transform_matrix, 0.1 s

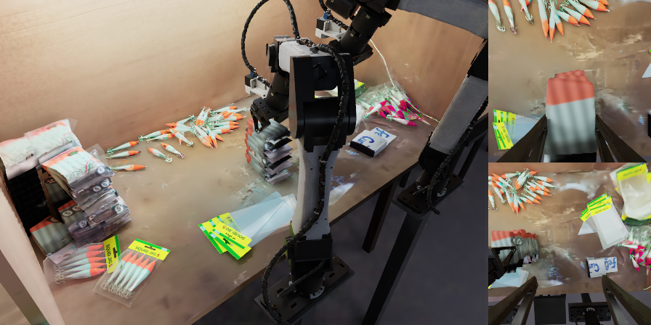R 303 -146 263, 41 -1 -91, -2 -100 0, 89. L 344 47 152, 34 -1 -94, -1 -100 0, 62. Camera -257 588 705, 61 -47 -65, -61 -79 -1
right matrix: 0.914 -0.017 0.406 0.303 -0.014 -1.000 -0.011 -0.146 0.406 0.004 -0.914 0.263; gripper: 0.089
left matrix: 0.941 -0.012 0.338 0.344 -0.010 -1.000 -0.007 0.047 0.338 0.004 -0.941 0.152; gripper: 0.062

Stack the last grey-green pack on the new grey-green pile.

left matrix: 0.944 0.002 0.330 0.348 0.002 -1.000 0.000 0.048 0.330 0.001 -0.944 0.146; gripper: 0.051
